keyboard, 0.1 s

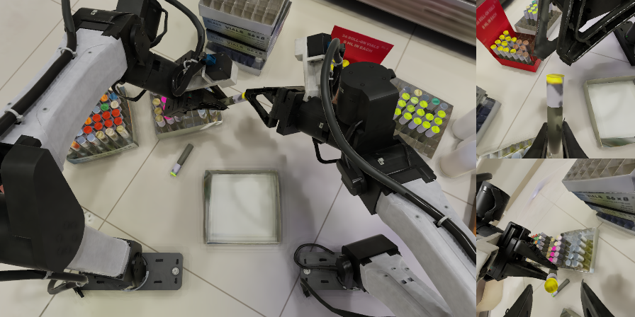R 35 495 275, -73 36 58, 64 66 40, 45. L -35 536 283, 76 64 -5, -10 5 -99, 13. Camera 710, -1 95 31, 100 1 0

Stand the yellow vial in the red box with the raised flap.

R> a2 f1 x1 L> x6
